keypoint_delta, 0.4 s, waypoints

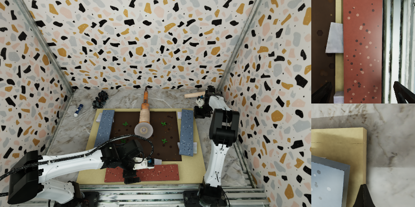R 275 853 591, -24 95 18, 97 24 0, 0. L -74 796 236, 41 91 0, 3 -1 -100, 94. Camera 897, 1 77 64, 100 -1 0

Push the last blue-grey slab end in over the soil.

R476487499500500501500500501 L500500500500500495500500504
